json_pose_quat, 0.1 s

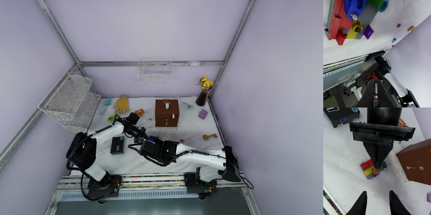R 163 -10 200, 57 25 -79, 78 -48 41, 34. L 219 25 137, -29 -77 -58, 58 -62 53, 6. Camera -109 -49 904, 63 -2 -78, -3 -100 0
{"right": {"position": [0.163, -0.010, 0.200], "rotation": [0.051, 0.796, 0.509, 0.323], "gripper": 0.034}, "left": {"position": [0.219, 0.025, 0.137], "rotation": [0.377, 0.859, 0.223, -0.264], "gripper": 0.006}}

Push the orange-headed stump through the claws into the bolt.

{"right": {"position": [0.177, -0.011, 0.199], "rotation": [0.074, 0.800, 0.486, 0.343]}, "left": {"position": [0.219, 0.009, 0.159], "rotation": [0.400, 0.803, 0.280, -0.342], "gripper": 0.000}}
